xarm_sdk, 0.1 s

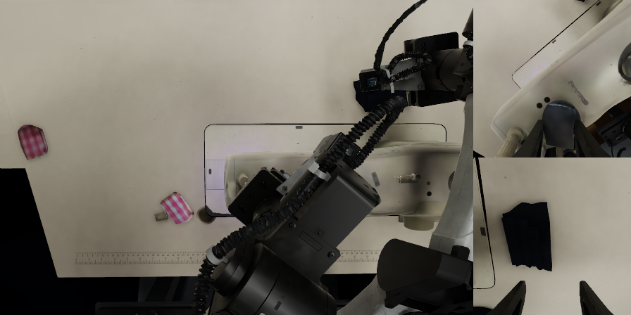R 484 -307 94, 17 0 -99, 97 17 16, 55. L 296 -64 245, 18 -15 -97, -64 -77 1, 32. Camera 371 4 741, -6 -2 -100, 0 -100 2
right.set_servo_cartesian([484.1, -307.1, 93.6, 170.6, 1.4, 99.8])
right.set_gripper_position(498)
left.set_servo_cartesian([295.9, -64.3, 244.6, 179.7, -13.6, -39.5])
left.set_gripper_position(286)

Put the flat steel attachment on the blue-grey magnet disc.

right.set_servo_cartesian([484.1, -307.1, 93.9, 170.6, 1.5, 99.8])
right.set_gripper_position(499)
left.set_servo_cartesian([296.6, -65.9, 251.2, 179.9, -14.6, -38.6])
left.set_gripper_position(243)
